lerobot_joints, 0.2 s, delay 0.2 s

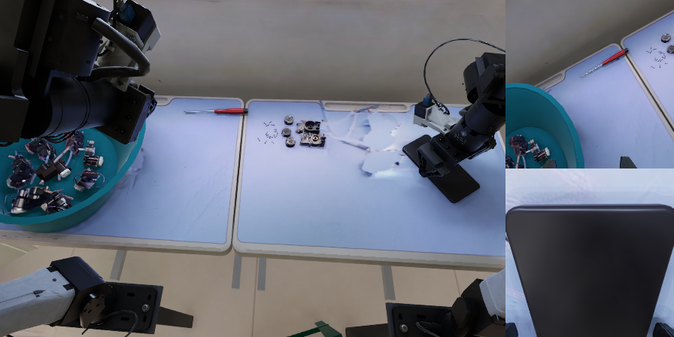R joints -7 109 69 -52 0 -39, 325 -350 21, -2 0 -100, 53 -85 -1, 92. L joints -33 61 73 -62 -18 1, 254 206 283, 68 -7 -73, -37 -89 -26, 45. Camera -30 8 618, 47 7 -88, 7 -100 -4
{"right_j1.pos": -7.2, "right_j2.pos": 109.2, "right_j3.pos": 69.4, "right_j4.pos": -51.6, "right_j5.pos": -0.2, "right_j6.pos": -38.8, "right_grip.pos": 99, "left_j1.pos": -33.3, "left_j2.pos": 61.3, "left_j3.pos": 73.0, "left_j4.pos": -62.3, "left_j5.pos": -18.4, "left_j6.pos": 1.1, "left_grip.pos": 49}

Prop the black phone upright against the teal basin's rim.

{"right_j1.pos": -7.4, "right_j2.pos": 109.9, "right_j3.pos": 68.7, "right_j4.pos": -50.0, "right_j5.pos": -0.1, "right_j6.pos": -39.9, "right_grip.pos": 100, "left_j1.pos": -33.3, "left_j2.pos": 61.3, "left_j3.pos": 73.0, "left_j4.pos": -62.3, "left_j5.pos": -18.4, "left_j6.pos": 1.0, "left_grip.pos": 49}
